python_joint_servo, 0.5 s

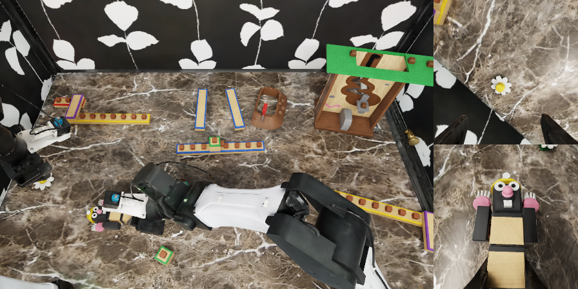R joints 63 127 82 0 -17 -19, 215 214 40, 4 74 -67, 100 -4 2, 31. L joints 22 90 73 -58 -2 71, 308 432 140, 22 12 -97, -73 -64 -25, 81. Camera 1 5 712, 53 1 -85, 0 -100 -1
right.servo_j([1.092, 2.219, 1.429, 0.003, -0.305, -0.335])
right.gripper.move(0.031)
left.servo_j([0.383, 1.579, 1.274, -1.010, -0.036, 1.242])
left.gripper.move(0.081)

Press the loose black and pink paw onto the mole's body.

right.servo_j([1.089, 2.244, 1.419, 0.031, -0.305, -0.356])
right.gripper.move(0.000)
left.gripper.move(0.082)
